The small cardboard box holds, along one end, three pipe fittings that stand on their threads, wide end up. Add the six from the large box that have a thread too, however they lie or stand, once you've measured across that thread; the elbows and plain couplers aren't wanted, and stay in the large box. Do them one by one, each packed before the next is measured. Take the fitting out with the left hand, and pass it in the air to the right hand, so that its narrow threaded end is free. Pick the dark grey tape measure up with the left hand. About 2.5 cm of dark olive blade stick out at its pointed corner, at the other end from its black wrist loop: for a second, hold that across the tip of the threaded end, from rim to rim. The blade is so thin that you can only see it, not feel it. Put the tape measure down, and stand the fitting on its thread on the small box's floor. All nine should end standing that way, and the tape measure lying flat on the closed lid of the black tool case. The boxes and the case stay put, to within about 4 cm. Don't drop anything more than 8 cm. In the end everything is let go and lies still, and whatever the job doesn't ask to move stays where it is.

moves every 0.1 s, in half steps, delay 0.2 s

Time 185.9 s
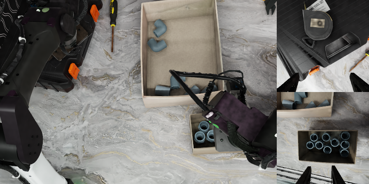C567 R524680295484594530599515506036 L421682360467588533571500571093

done
